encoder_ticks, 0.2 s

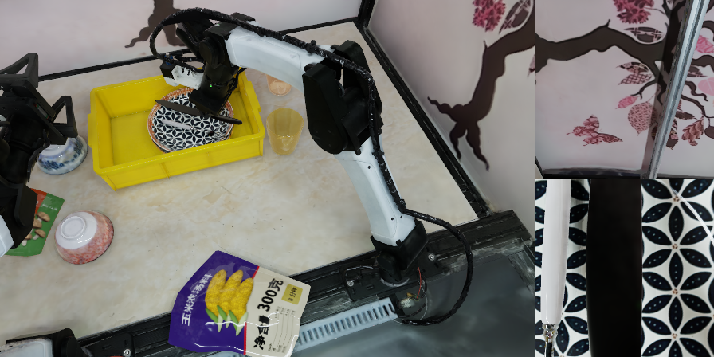R joints 29 131 117 -57 -9 -21, 443 -33 86, 19 29 -94, 79 -62 -3, 14. L joints -8 73 37 37 12 -92, 405 214 280, 94 -34 3, -1 4 100, 91. Camera -112 -12 711, 48 -15 -87, -29 -96 0
2380,3540,3377,1400,1942,1806,14,1953,2876,2470,2470,2190,997,91

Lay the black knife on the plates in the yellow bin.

2380,3542,3374,1429,1950,1806,0,1953,2876,2470,2470,2190,997,92
